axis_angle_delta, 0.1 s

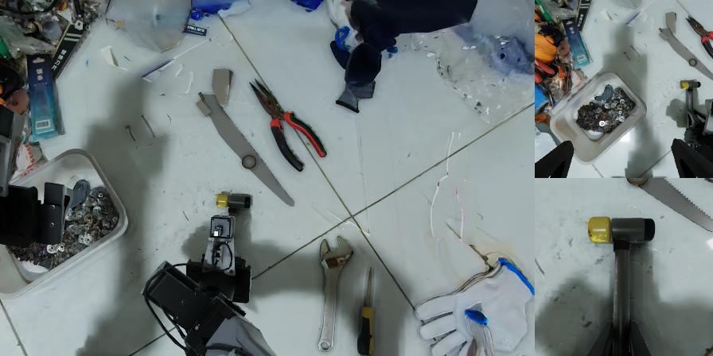R 256 48 14, 61 -2 -79, 2 -100 3, 15. L 280 273 299, 46 0 -89, -2 -100 -1, 92. Camera 188 -31 887, 24 3 -97, 12 -99 0

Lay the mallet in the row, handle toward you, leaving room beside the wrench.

right position: 0.1 -0.8 0.0; rotation: -0.80 -0.50 -0.32 2.9; gripper: 0.0
left position: 0.0 0.0 0.0
